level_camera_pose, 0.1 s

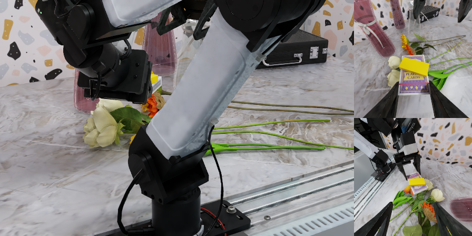R 7 196 954, -55 50 -67, -76 2 64, 81. L -77 277 849, 24 51 82, 96 0 -28, 60. Camera 400, 0 36 93, 100 0 0
R502549488445550433424502564081 L481569462524551582596500472060

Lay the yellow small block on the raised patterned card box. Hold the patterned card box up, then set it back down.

R502549488445551433424502565082 L474569458516551585598499482049
